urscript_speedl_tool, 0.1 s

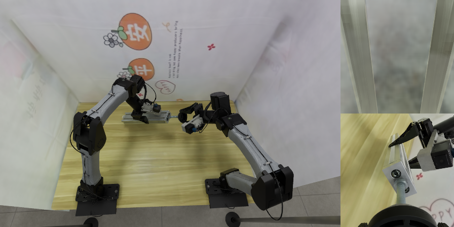R 66 710 405, -84 47 28, -27 -79 55, 62. L -106 810 457, 44 88 -15, -30 -2 -95, 60. Camera 949, 1 86 51, 100 -1 0

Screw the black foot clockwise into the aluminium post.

speedl(in_tool([0.000, 0.000, 0.000, 0.01, 0.03, 1.01]), a=5) # right
rq_move(196) # right
speedl(in_tool([0.000, 0.000, 0.000, 0.00, 0.00, 0.00]), a=5) # left
rq_move(202) # left
